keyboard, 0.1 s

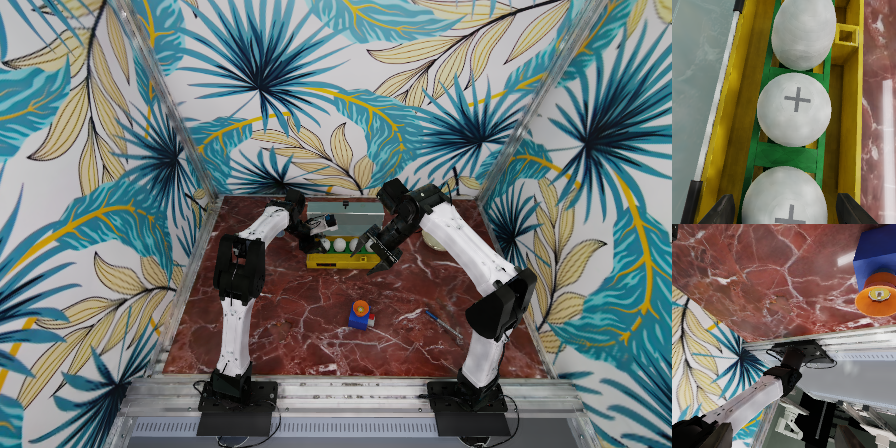R 76 631 373, -61 76 -23, 68 35 -64, 58. L -36 811 553, 63 78 5, 13 -5 -99, 58. Camera 889, 1 78 62, 100 -1 0

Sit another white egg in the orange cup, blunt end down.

L> a5 r9 s2
